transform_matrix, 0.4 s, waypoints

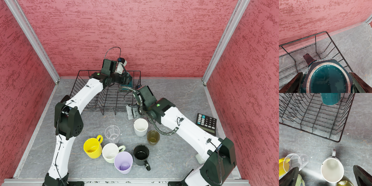R 323 -57 217, 53 30 -79, 34 -93 -13, 98. L 580 21 191, 64 -48 -60, -48 -86 17, 78. Camera -107 -58 879, 63 -1 -78, 0 -100 1
right matrix: 0.778 0.338 0.530 0.323 0.199 -0.932 0.302 -0.057 0.596 -0.130 -0.792 0.217; gripper: 0.098
left matrix: 0.596 -0.483 0.641 0.580 -0.180 -0.859 -0.480 0.021 0.782 0.171 -0.599 0.191; gripper: 0.078

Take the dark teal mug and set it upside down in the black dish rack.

right matrix: 0.898 0.279 0.340 0.302 0.247 -0.960 0.134 -0.068 0.363 -0.036 -0.931 0.168; gripper: 0.099
left matrix: 0.505 -0.557 0.660 0.588 -0.317 -0.830 -0.459 0.012 0.803 0.022 -0.596 0.181; gripper: 0.036
